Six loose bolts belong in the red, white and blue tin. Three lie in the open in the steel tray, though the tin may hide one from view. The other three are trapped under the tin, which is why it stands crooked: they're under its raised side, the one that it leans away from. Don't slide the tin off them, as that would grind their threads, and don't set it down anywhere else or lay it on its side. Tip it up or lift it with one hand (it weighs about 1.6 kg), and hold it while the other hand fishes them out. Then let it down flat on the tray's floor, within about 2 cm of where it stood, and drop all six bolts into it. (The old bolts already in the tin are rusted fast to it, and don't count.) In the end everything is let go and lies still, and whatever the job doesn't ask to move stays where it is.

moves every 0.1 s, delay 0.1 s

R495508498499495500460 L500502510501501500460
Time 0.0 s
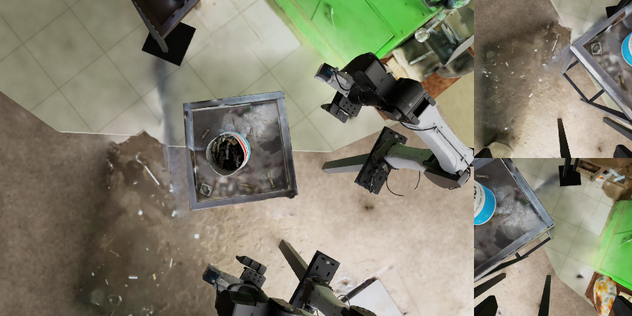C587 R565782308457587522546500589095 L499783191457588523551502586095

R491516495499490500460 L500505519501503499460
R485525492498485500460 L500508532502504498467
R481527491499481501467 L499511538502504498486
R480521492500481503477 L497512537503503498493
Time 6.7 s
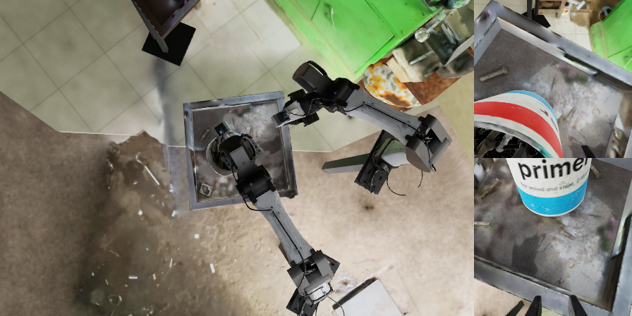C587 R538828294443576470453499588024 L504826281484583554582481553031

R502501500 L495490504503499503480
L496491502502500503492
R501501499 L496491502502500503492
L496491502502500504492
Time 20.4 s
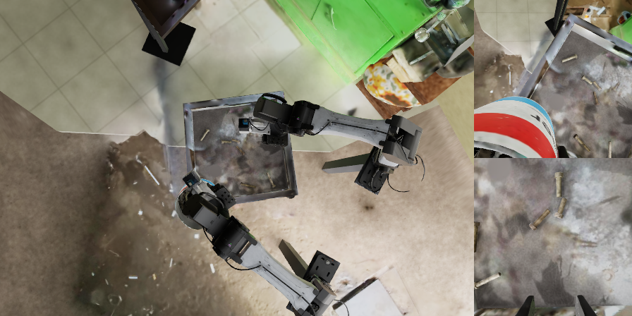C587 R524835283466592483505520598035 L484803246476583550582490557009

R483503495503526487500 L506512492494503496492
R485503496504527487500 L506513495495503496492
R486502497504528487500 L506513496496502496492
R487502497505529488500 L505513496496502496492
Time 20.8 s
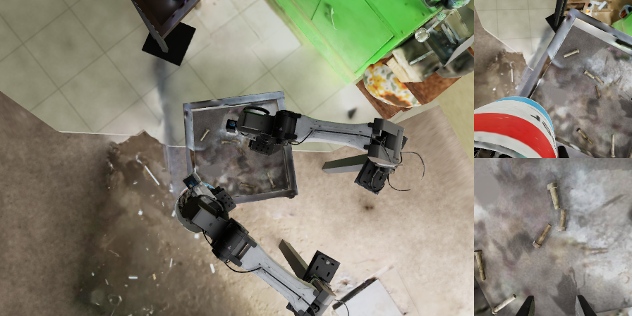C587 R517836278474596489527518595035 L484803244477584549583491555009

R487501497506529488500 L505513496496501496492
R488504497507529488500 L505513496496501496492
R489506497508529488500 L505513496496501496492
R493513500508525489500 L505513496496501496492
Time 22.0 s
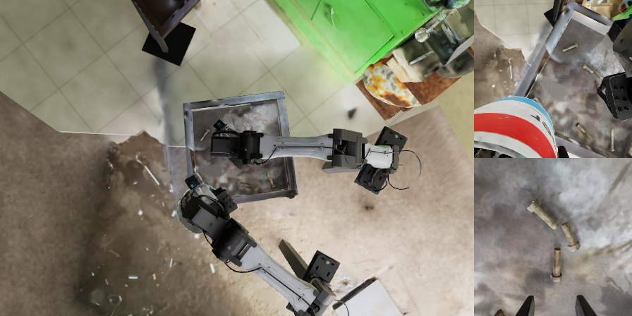C587 R508845272494600502571503571035 L485803243479586547583491554009

R498512506505502499500 L500509500
R499511506505502499500 L500509500
R500509506505502499500 L500509500
R501507506505501499500 L500508500
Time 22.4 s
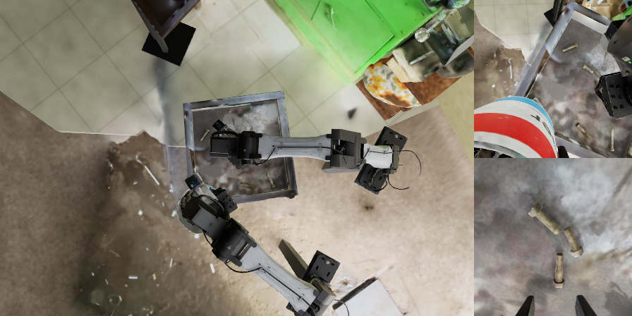C587 R507847272493600502571503570035 L485803243479586547583491554009

R500506506505501499500 L500508500
R501505506505501499500 L500508500
R501505506505501499500 L500508500
R501505506505501499500 L500508500
R501505506505501499500 L500508500
R501505506505501499500 L500508500
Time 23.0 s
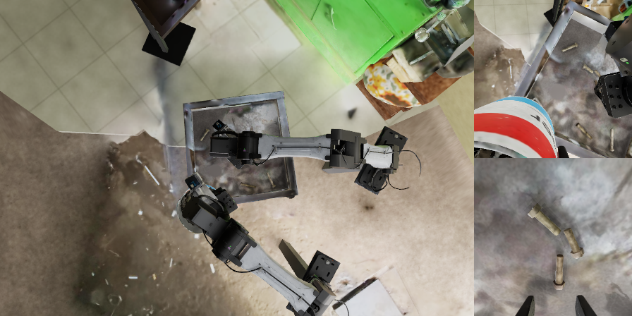C587 R507847272493600502571503570035 L485803243479586547583491554009

R501504505504501499500 L500508500
R500503504503501499500 L500508500
R500502502 L500508500
L500508500
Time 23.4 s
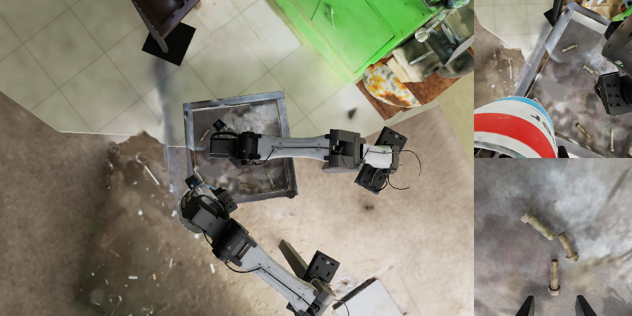C587 R507848273494600506572500570035 L485803243479586547583490554009

L499507500
L499507500
L499505500
L499505500
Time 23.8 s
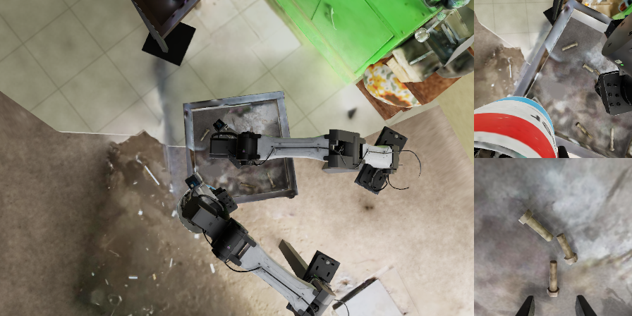C587 R507849274494600506572500569035 L485804243479586547583490554009

L499504500
R496505500500500502500 L499504500
R491511500501500504500 L499504500
R492516500501500503500 L499504500
R495518500 L499504500
R497518500 L499504500
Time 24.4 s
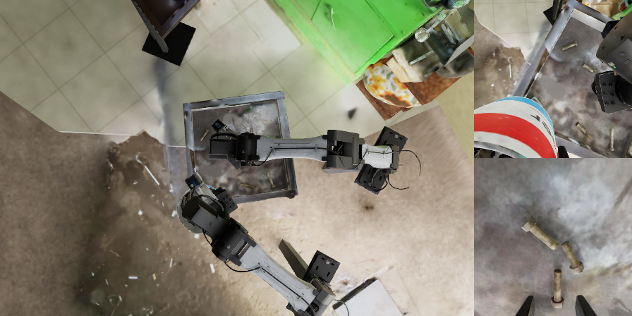C587 R506852274492599507572501569035 L485804243480586547583490554009

R500516500500501500500 L499503500
R501515500
R502514500500500499500
R503514500
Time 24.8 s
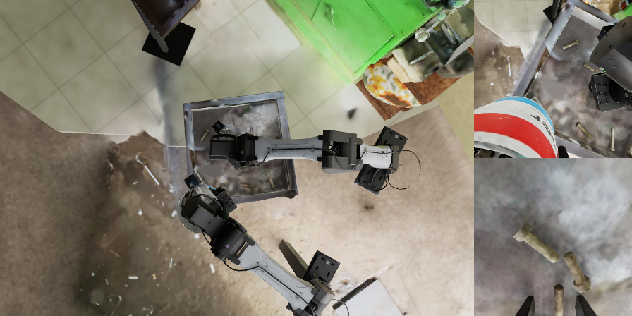C587 R506856274493599507572500569035 L485805243480586546583490555009

R504517500499500498500
R506521500499500497500
R507524500499500496500
R509527500499500495487
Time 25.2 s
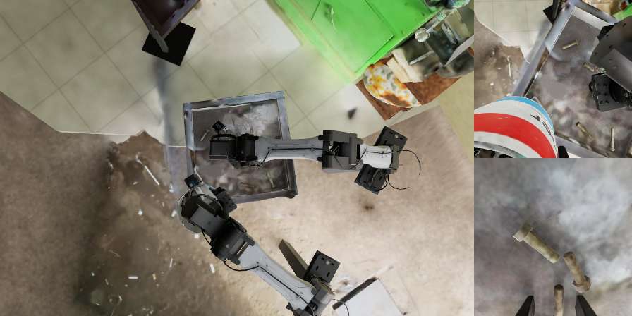C587 R506856274493599507572500569035 L485805243480586546583490555009

R510530499499500494487
R511530500500500494471
R512531500499500493477
R513531499499500493492
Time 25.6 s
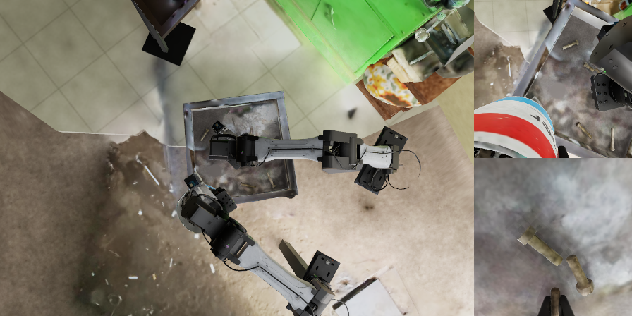C587 R505856274491599508572501569007 L485805243480586546583490555009

R514530499499500492495
R514530499499500492495
R514530499499500492495
R511505499499500495495
R508481500499500497495
R510464502499500497495
R510448505
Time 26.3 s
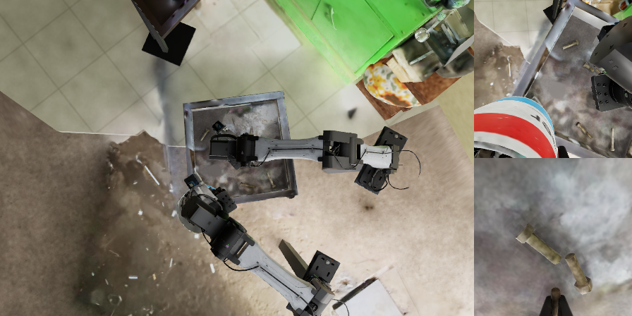C587 R506855274493599508572500569006 L485805243480586546583490555009

R513451517
R520459528
R526468538
R528477543
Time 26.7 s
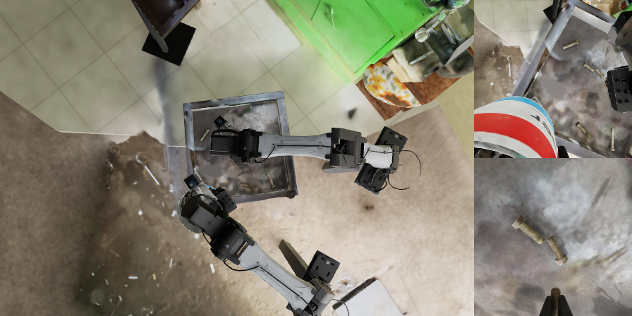C587 R509846278494600508573499568006 L485805243480586546583490555009

R526483538
R523486535499496502495
R520485535499496503495
R513484527499496505495
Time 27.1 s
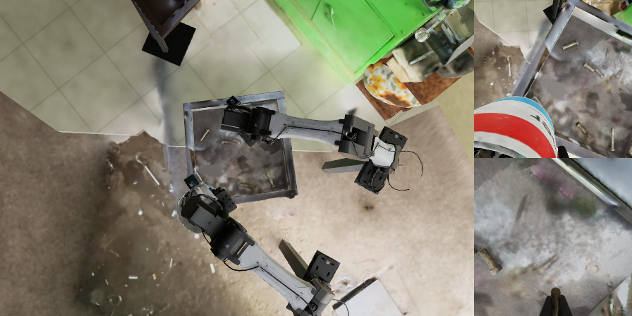C587 R518845291499600508575496566006 L485805243480586546583490555009

R507494521499496505495
R504506515499496505495
R500516508499496505495
R497520505499496505495
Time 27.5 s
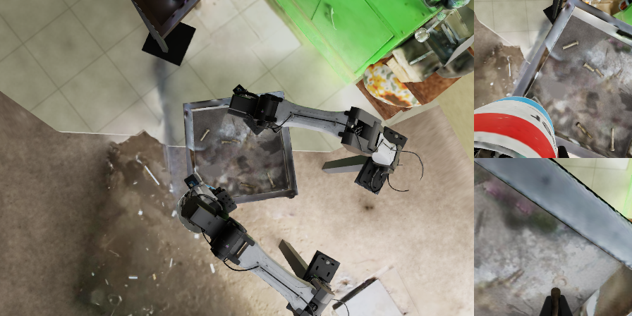C587 R523848299499600507574496567006 L485805243480586546583490555009

R494517504499497506495
R493515504499498506495
R494510503499498505519
R495505502499498503519
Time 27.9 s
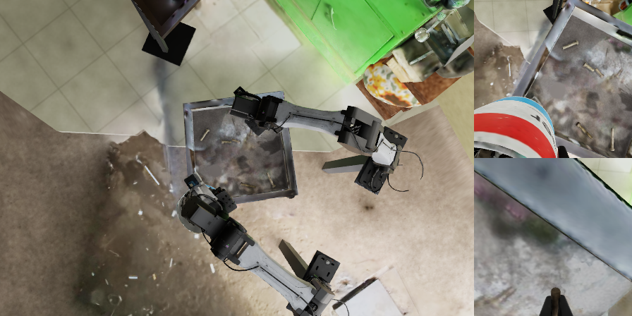C587 R523854299496600508573497568008 L485805243480586546583490555009

R496502502498499503515
R498501501
R499485501498498502511
R500470500498498501511
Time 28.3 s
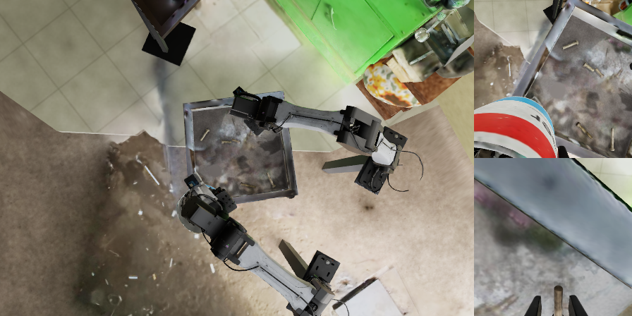C587 R522855299495600508573498568026 L485805243480586546583490555009

R495462494498494501506
R488457489499491502500
R481469479498484502500
R477484469498478500500
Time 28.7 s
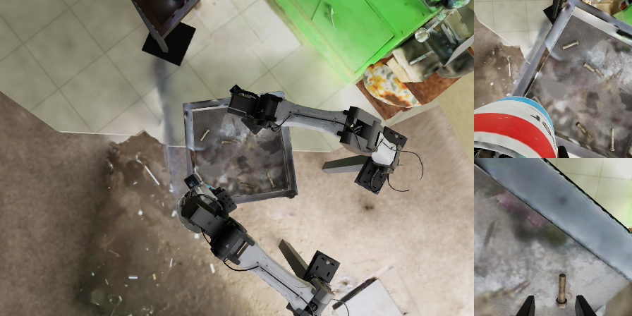C587 R519847299493599508571499571034 L485805243480586546583490555009

R484495474498481499500
R484499474497481497500
R484494477498481498500
R481488480498482500500
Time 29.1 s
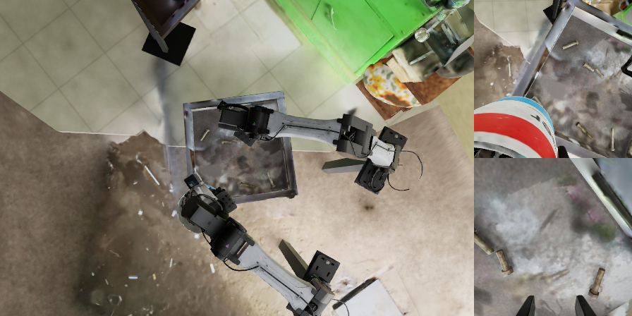C587 R512845290493600507556498583034 L485805243480586546583490555009

R483489480498483501500
R488493480498485500500
R490496483498487499500
R491497486498489499500
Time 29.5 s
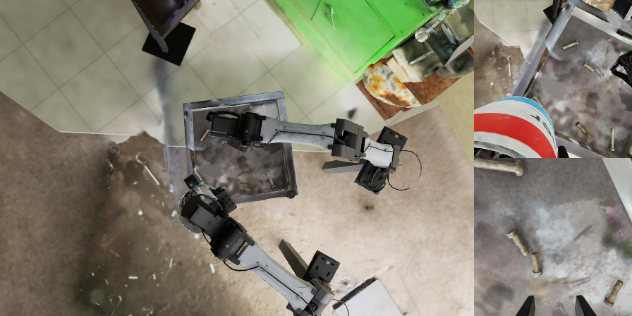C587 R506843285491599506544498590034 L485805243480586546583490555009

R493496490497491499500
R497499493497493500500
R499501495497495500500
R499504495498496500500
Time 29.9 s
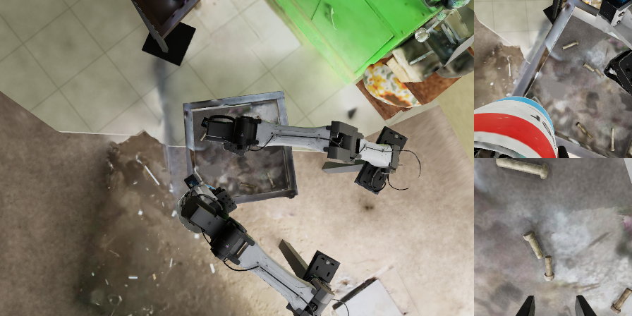C587 R504843283491599505538498592034 L485805243480586546583490555009

R498507495498496500500
R498510495498496500500
R498509495498496500500
R499506496498497500500
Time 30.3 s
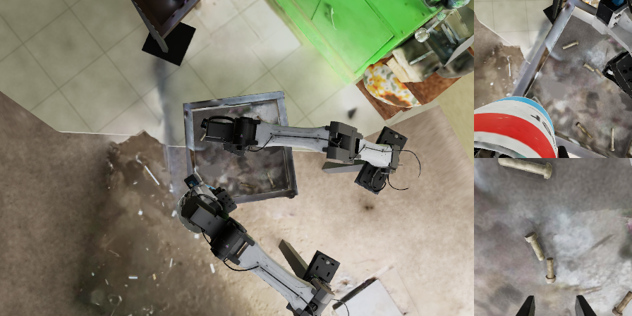C587 R504845282492600505537498593034 L485805243480586546583490555009

R499503496498497500500
R499501497498497501500
R499501497498497501500
R499501496498497500500
